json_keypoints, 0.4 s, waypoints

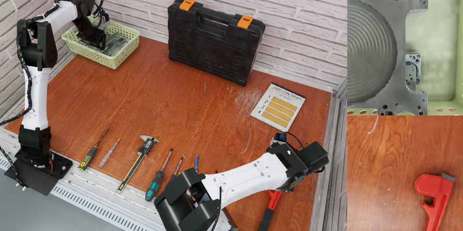R 197 -397 121, 41 8 -91, 18 -98 0, 55. L 509 398 90, 31 -6 -95, -10 -99 3, 41. Camera -236 -295 882, 55 25 -80, 42 -91 0
{"right": {"points": [147.1, -405.9, 230.3, 189.9, -359.8, 121.4, 203.2, -433.8, 121.2]}, "left": {"points": [472.0, 404.6, 203.4, 506.2, 367.2, 90.4, 512.2, 428.2, 88.6]}}

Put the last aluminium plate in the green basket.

{"right": {"points": [147.1, -405.9, 230.3, 190.0, -359.5, 121.4, 203.2, -434.2, 121.3]}, "left": {"points": [489.1, 402.7, 184.3, 520.6, 389.7, 68.8, 522.7, 409.6, 68.8]}}
